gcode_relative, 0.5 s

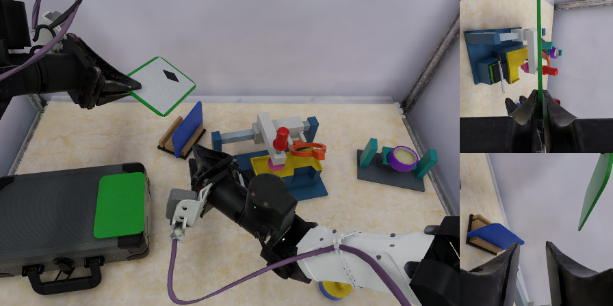R 370 59 229, 62 78 3, 31 -28 91, 27. L 443 164 345, 63 -63 -44, 9 -51 86, 4. Camera 8 5 719, 61 -2 -79, -1 -100 2

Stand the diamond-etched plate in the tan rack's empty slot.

T1 G91 G1 X-23.9 Y47.2 Z-84.4 A-12.7 B-13.5 C12.6 S35.0
T2 G91 G1 X81.4 Y0.4 Z-98.6 A33.2 B-19.5 C-16.2 S0.0
